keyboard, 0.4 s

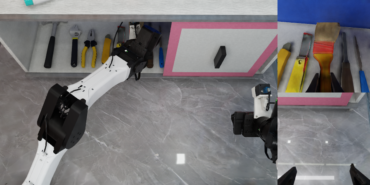R 337 758 262, 0 82 57, 100 0 0, 92. L -14 774 547, -4 65 76, 100 -3 8, 21. Camera 879, -1 91 42, 100 1 0

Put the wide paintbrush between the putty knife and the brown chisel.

L> f12 w6 x21
